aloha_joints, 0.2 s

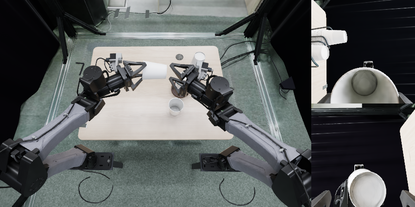R joints 31 66 38 27 -19 89, 307 -63 297, 65 76 -3, -2 -2 -100, 89. L joints -26 71 44 24 34 -83, 315 55 301, 50 -86 -7, -4 -10 99, 75. Camera -45 -6 837, 38 1 -92, 1 -100 -1
[-0.459, 1.246, 0.760, 0.426, 0.585, -1.456, 0.82, 0.532, 1.148, 0.657, 0.466, -0.327, 1.549, 0.97]

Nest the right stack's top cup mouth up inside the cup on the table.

[-0.534, 1.216, 0.836, 0.146, 0.551, -1.151, 0.79, 0.436, 1.046, 0.623, 0.398, -0.405, 1.548, 0.99]
